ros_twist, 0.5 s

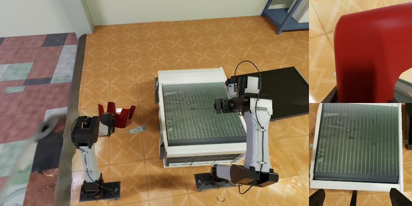R 274 -349 653, 51 1 -86, 2 -100 0, 92. L 449 298 259, 65 8 -75, 75 -22 63, 54. Camera -130 10 1319, 56 -3 -83, -8 -100 -2

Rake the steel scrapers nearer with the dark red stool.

right_twist: {linear: {x: 0.000, y: 0.000, z: 0.000}, angular: {x: 0.00, y: 0.00, z: 0.00}}
right_gripper: {position: 0.092}
left_twist: {linear: {x: 0.000, y: 0.001, z: -0.002}, angular: {x: 0.00, y: 0.01, z: 0.00}}
left_gripper: {position: 0.015}
